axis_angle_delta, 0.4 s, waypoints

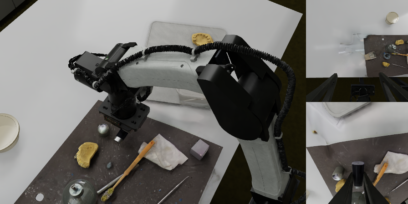R 378 -209 45, 0 0 -100, -100 -5 0, 22. L 270 271 314, 47 2 -88, 4 -100 0, 94. Camera 119 76 776, 28 -44 -85, -84 -53 0

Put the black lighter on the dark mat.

right position: 0.0 0.4 -2.7; rotation: -0.08 0.58 -0.81 1.5; gripper: 1.8
left position: 0.0 0.0 0.0
